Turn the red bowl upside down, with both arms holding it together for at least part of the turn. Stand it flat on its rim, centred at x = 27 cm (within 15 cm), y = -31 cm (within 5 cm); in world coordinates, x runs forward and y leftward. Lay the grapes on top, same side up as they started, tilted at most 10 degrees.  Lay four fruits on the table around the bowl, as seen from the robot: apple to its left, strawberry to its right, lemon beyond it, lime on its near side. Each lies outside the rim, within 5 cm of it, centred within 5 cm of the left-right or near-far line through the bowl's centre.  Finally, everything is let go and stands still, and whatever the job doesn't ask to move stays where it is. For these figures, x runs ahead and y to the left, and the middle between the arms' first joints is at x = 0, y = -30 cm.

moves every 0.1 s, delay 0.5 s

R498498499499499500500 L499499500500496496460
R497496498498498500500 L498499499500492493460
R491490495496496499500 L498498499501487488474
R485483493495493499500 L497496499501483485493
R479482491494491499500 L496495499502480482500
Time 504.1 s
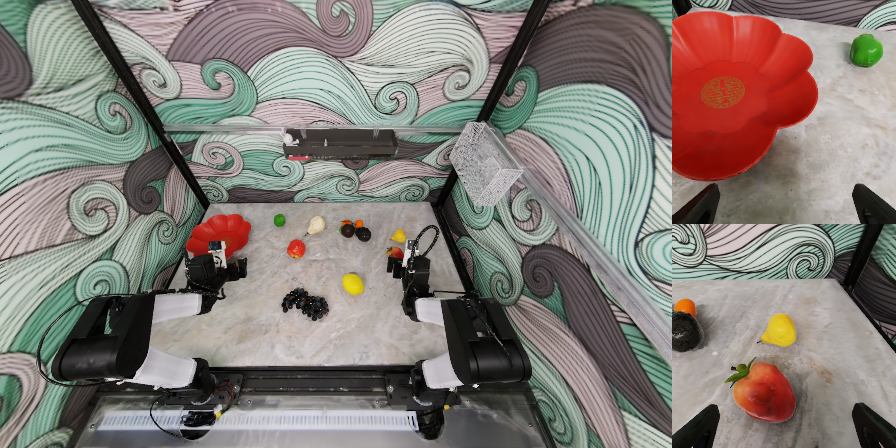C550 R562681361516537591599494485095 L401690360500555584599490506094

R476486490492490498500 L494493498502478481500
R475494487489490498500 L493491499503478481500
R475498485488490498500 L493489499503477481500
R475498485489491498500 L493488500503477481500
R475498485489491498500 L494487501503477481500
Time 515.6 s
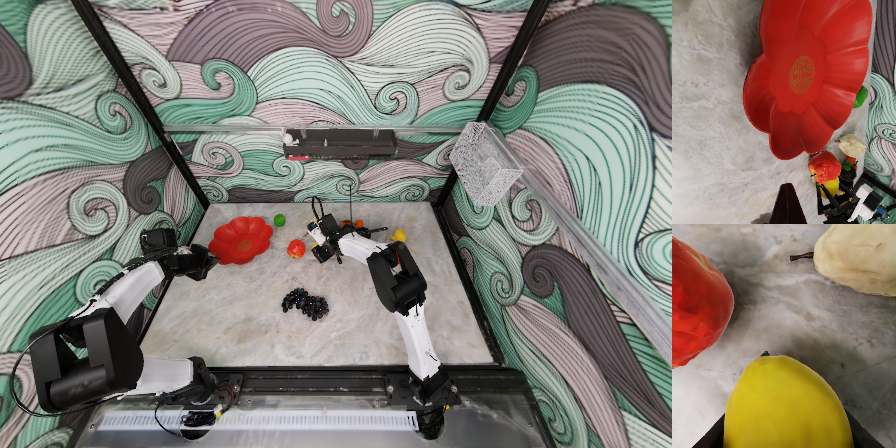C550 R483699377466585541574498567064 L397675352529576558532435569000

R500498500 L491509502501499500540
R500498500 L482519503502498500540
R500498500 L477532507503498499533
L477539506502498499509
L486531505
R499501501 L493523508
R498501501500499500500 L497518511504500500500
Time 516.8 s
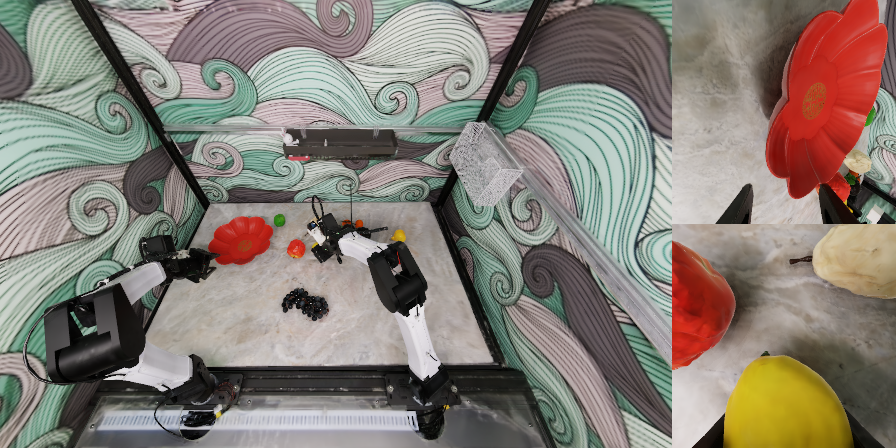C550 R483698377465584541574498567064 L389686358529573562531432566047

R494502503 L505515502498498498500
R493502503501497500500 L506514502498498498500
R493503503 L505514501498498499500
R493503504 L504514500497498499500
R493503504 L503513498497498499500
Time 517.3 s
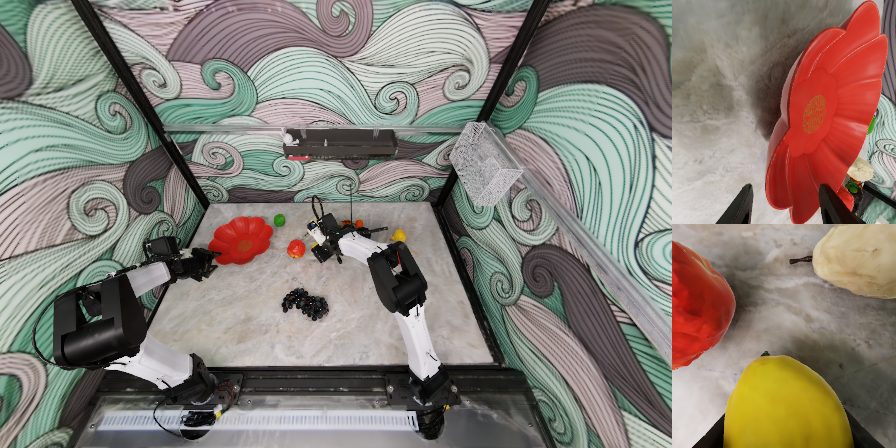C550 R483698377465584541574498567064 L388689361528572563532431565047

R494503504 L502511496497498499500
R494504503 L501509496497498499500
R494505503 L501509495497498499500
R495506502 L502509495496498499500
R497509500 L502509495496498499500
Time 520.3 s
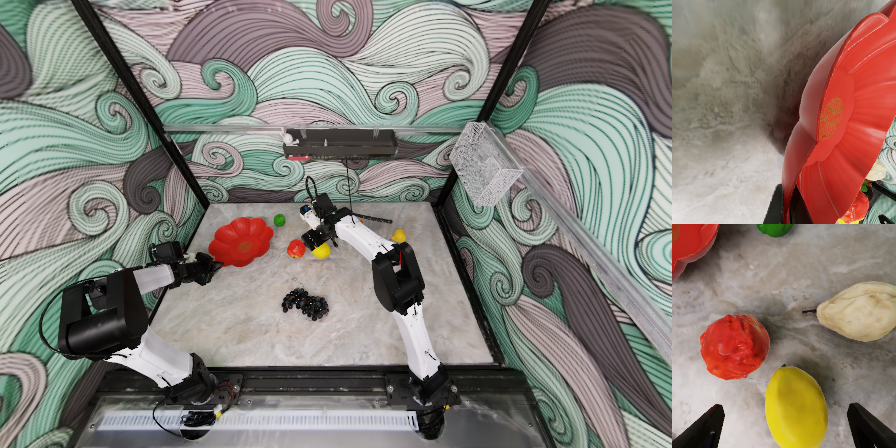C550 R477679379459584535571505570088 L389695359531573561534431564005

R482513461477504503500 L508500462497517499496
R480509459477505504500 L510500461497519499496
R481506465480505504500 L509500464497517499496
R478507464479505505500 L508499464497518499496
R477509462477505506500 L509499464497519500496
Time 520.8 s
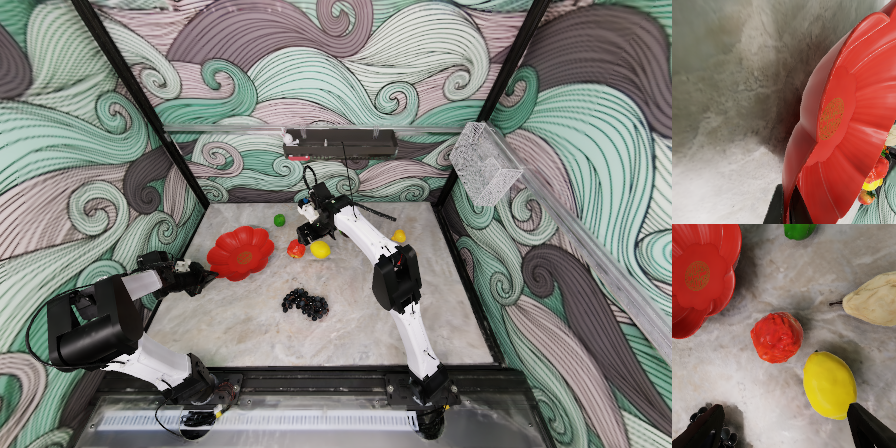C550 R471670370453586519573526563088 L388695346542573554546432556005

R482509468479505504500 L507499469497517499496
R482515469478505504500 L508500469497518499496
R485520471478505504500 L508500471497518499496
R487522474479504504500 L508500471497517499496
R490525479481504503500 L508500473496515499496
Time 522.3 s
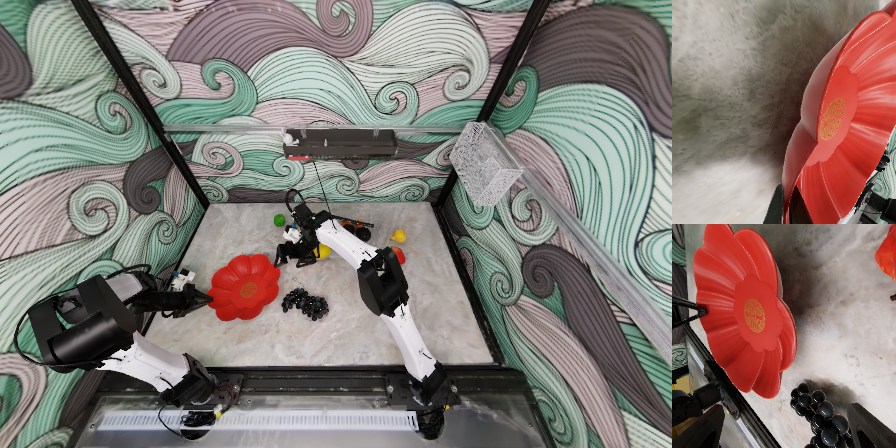C550 R454678347438576482569564533088 L391695324562573529567432528005

R502511493495501499500 L501499492496502500496
R502510494495500499500 L501499492496501499496
R502509494496500499500 L501499492496501499496
R502508494496500499500 L500499493497501499496
R502508495496500498500 L501499495
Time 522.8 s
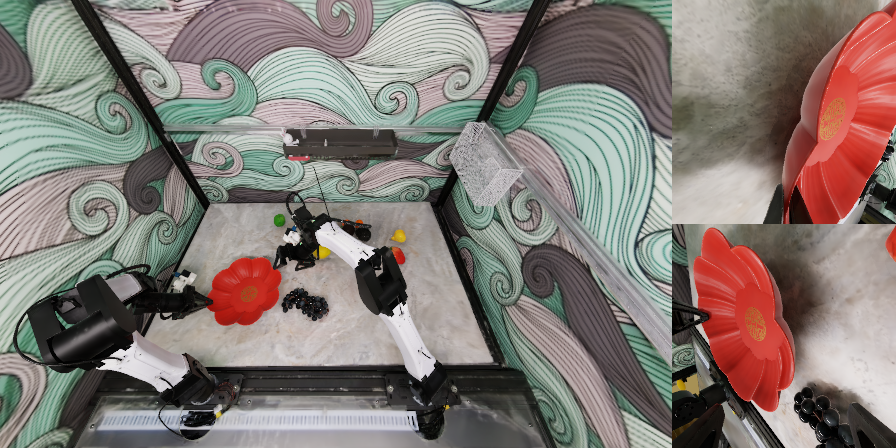C550 R453680346436574479568567529088 L392695322563573527568432526005

R502506496497500498500 L501500497
R501505497
R501502498
hold
hold
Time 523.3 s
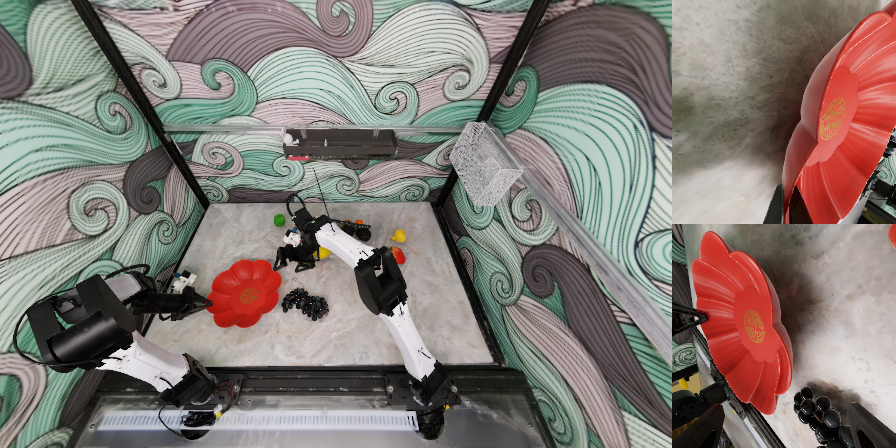C550 R453682345436574478568567528088 L392695320563574524569432526005

hold
hold
R499498501
R499497502
R499497502
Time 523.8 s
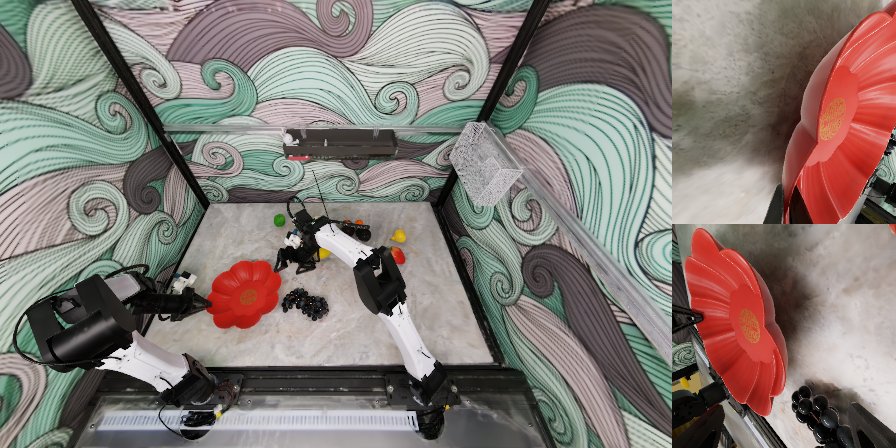C550 R454683344437574476570567526088 L392695320563574523569432526005

R499498501
hold
hold
hold
R495507497500501500460
R490513493500502500460
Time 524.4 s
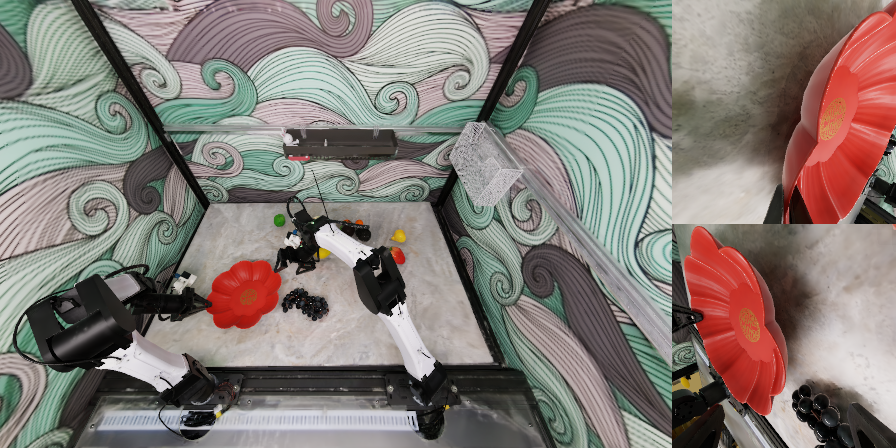C550 R454683344438574476570567526088 L392695320563574524569432526005

R486519491500502500480
R485520491
R485516497502502501500
R490514502503502501500
R493516503502502500500
R496516503
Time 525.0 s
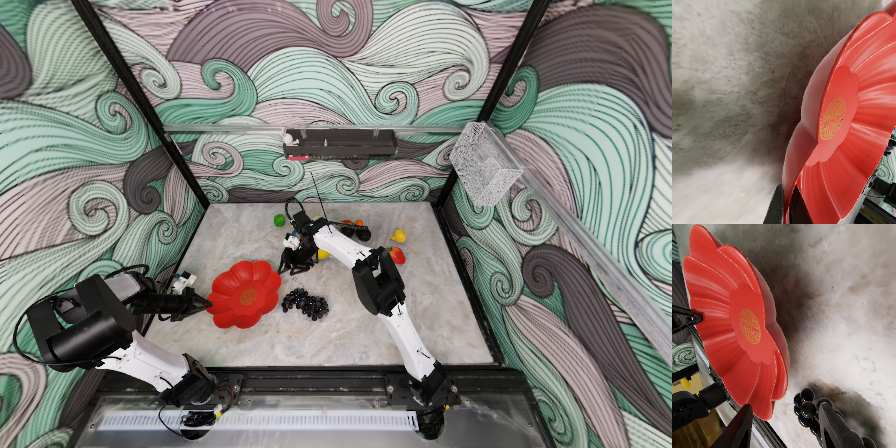C550 R451686342438574475570567525048 L392695320564574523569432527005

R496516502
R496516500
R496515500
R496516500
R497515501501502498500
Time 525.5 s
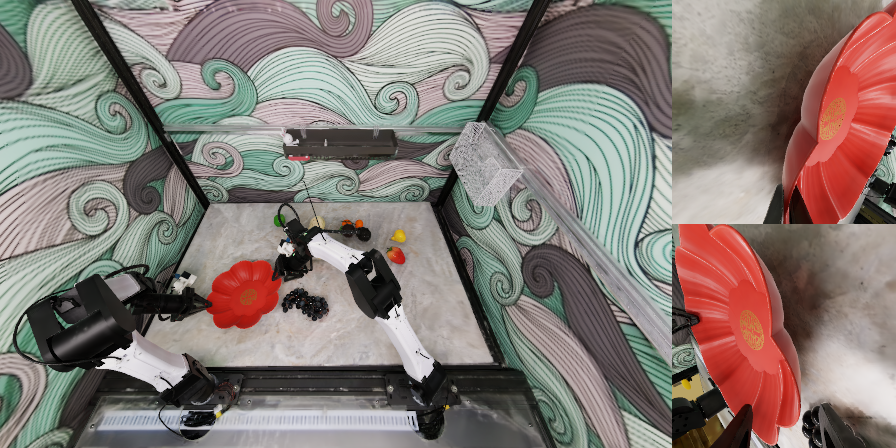C550 R446689340436573476568569525048 L392695320564574523569432527005

R500512502501502498500
R501510503501502498500
R503509503501502498500
R503509503502502498500
R503509503
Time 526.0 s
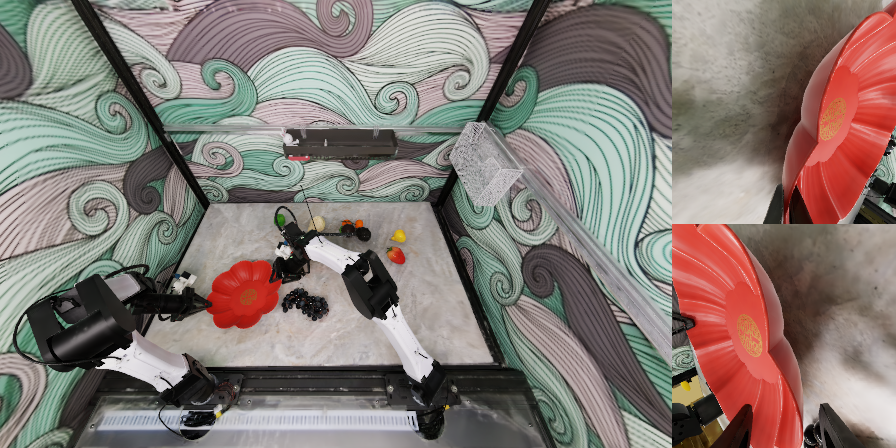C550 R444692339436573476568569525048 L392695320564574523569432527005

R502506502
R500501502
R500500502
hold
hold
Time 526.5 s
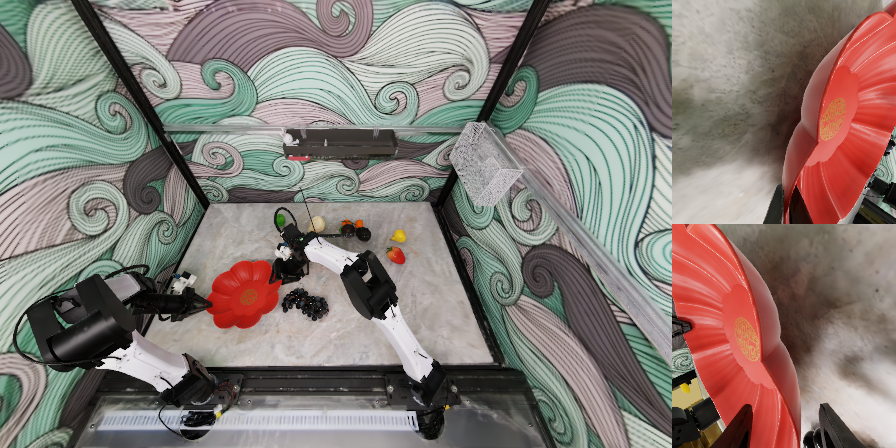C550 R444694339436574476569568525048 L392695320564573523568432527005

R500498499
R500498499
R500498499
R500497500
R499497500
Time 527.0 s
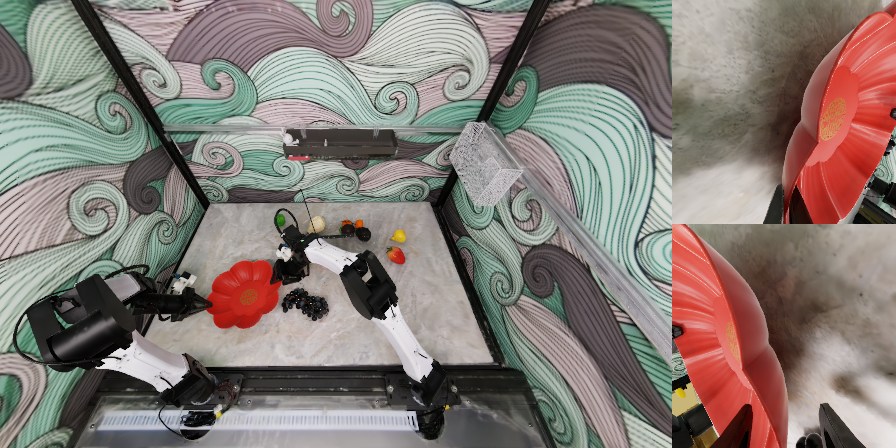C550 R444695340437574478570567525048 L392695320564573523568432527005

R499497500
R499496500500499501460
R499495500500499501460
R499494500500499501473
R501495501500500500492 L499499500
R501494501501498501494
R499492500501497502495
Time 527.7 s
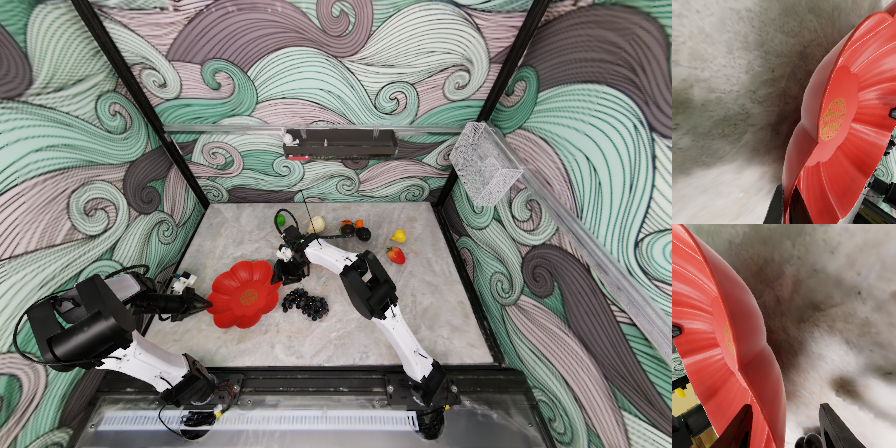C550 R444695340437574478570567525027 L392695320564573523568432527005

R499492500501497502495
R499492500501497502495
R501479501505497504495 L500488501504501503496
R502468502510497506495 L501476503508502505496
R506455503517497508495 L505464506515502507496
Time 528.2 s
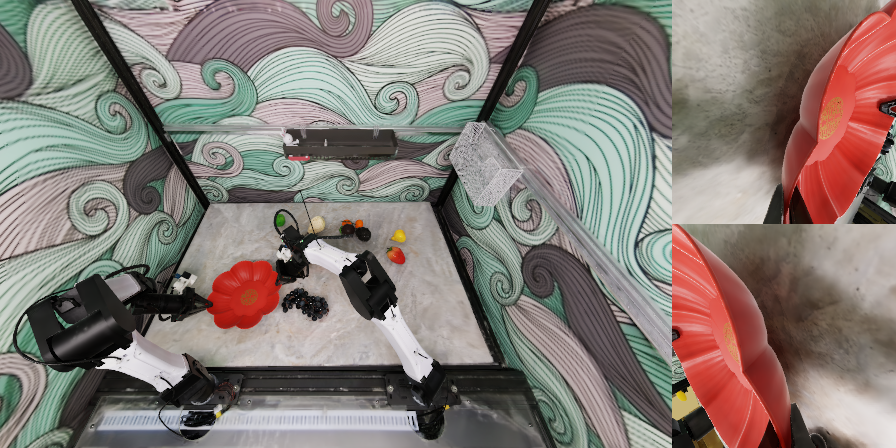C550 R444696339438575478572566523006 L393695320564573523568432526005

R510445504522498509495 L508456509521503507496
R513445506527499508495 L510461513526504507496
R513451507529500508495 L510468516528505507496
R513459507530501508495 L510476518529505506496
R512462509531501509495 L509478521530506507496
R512463510533501509495 L508478523531506507496
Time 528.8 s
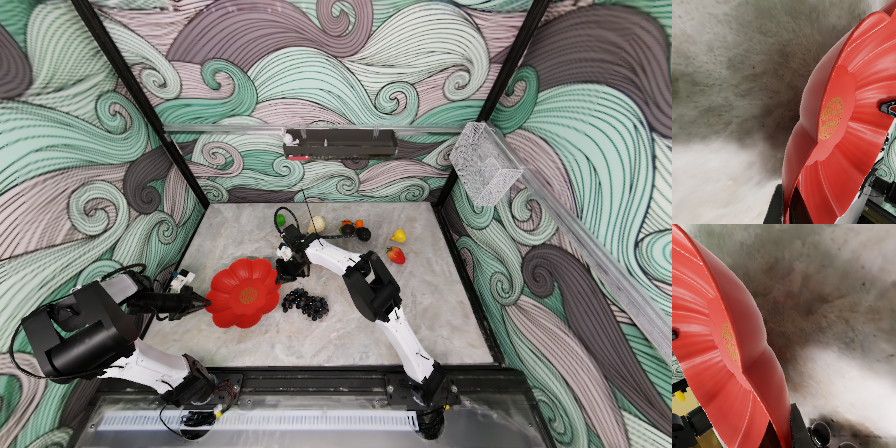C550 R446688339436575484570566527006 L394687319561574529571433521005

R511461511534501509495 L508476525533506508496
R511460511535501508495 L508474526534505508496
R512459511536501508495 L507472526534505508496
R512459511536502508495 L507470527534505508496
R512460510536502508495 L507469527534506508496
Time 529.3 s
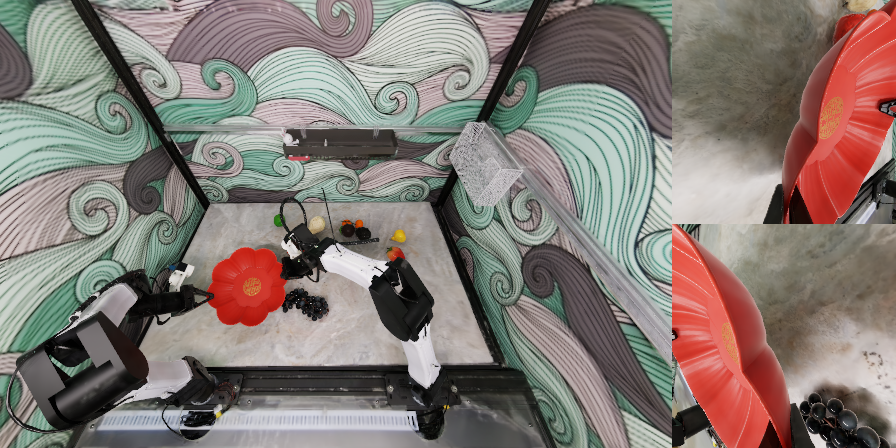C550 R453677339432573509569559541006 L400679322560566545574433498005

R512460509536502508495 L507468526534505508496
R512460508536502507495 L507467526534505508496
R513460507536502507495 L508465525534505508496
R513459507536502507495 L508462525535505508496
R513459506536502506495 L508460525535505508496
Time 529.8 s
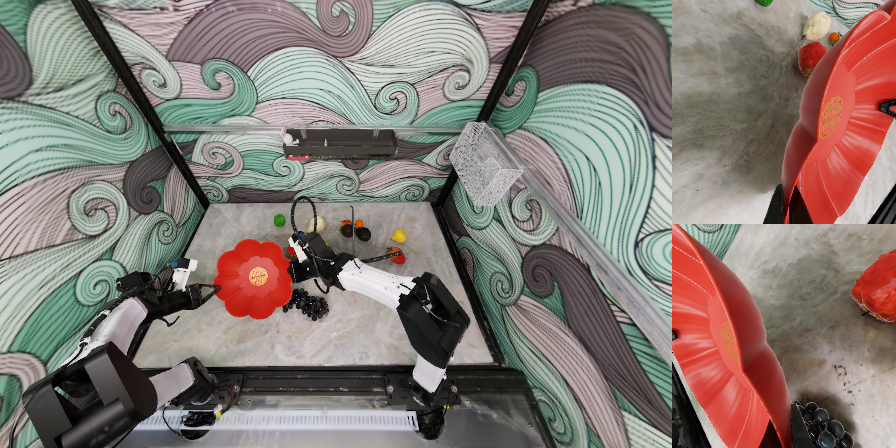C550 R460669340430562535569547554006 L406673328561552560577442472005

R513458505537502506495 L509458524535504508496
R514458503537502506495 L509456523536504508496
R514458502537502506495 L510454521536504508496
R513459500536502505495 L509454519535504508496
R511462499533502505495 L508456517532503507496
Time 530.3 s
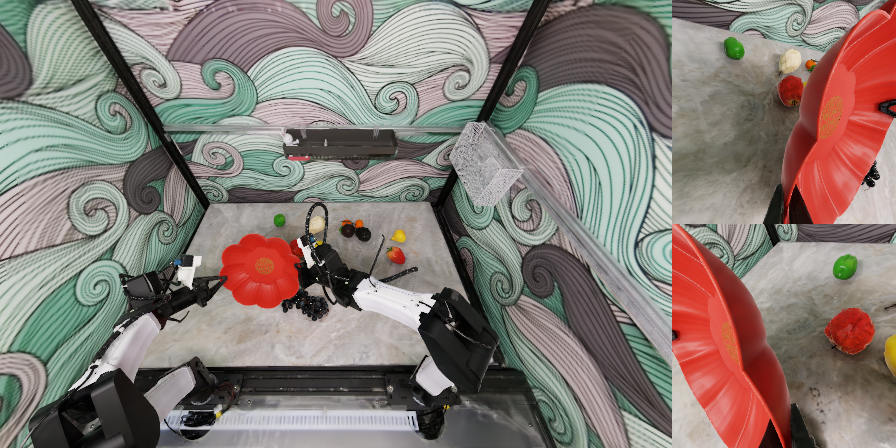C550 R467663342430544557571532563006 L412667334563534570577458451005

R510465498530501504495 L507460513528502506496
R506471496523499502495 L503466509522500505496
R505475496520499502495 L502470507519500504496
R504479495518499501495 L502475506517500504496
R505483495517499501495 L504478505516500503496
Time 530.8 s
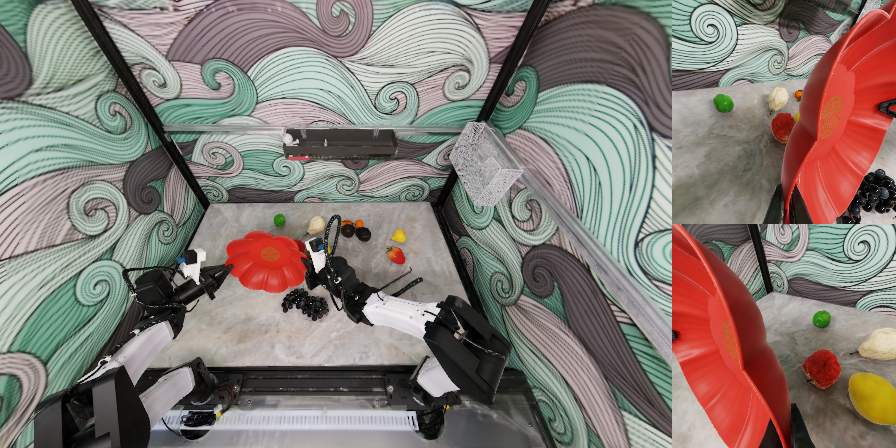C550 R472655344433519572574515566006 L417658340567514573574480436005

R505485495516499501495 L504480504515500503496
R505485495516499501495 L503480504515500503496
R504486495516499501495 L503480504515499504496
R502488495513498501495 L502483503512499503496
R501490495511497500495 L500485502510498503496
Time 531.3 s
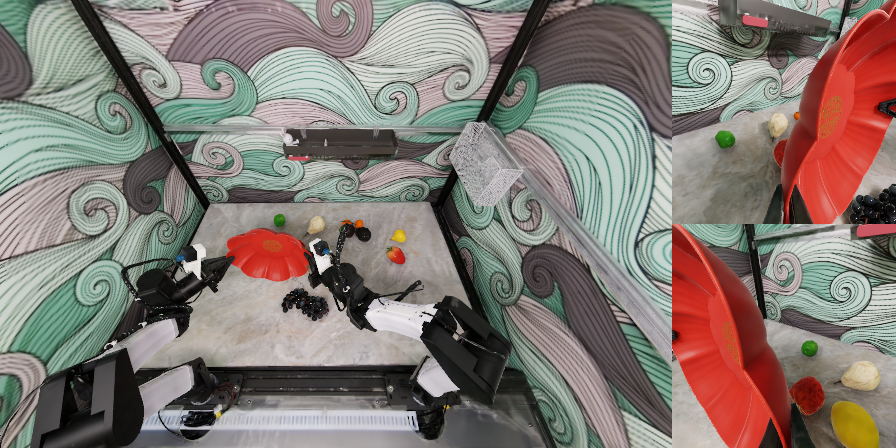C550 R475649344435505576576506565006 L419652343569503573573493432005

R500492495509497499495 L498488502507498502496
R499494494507497499495 L498490502506498502496
R499495494507497499495 L499492502506498502496
R499495494507497499495 L499492502505498502496
R499496494506497499495 L498493502505498501496
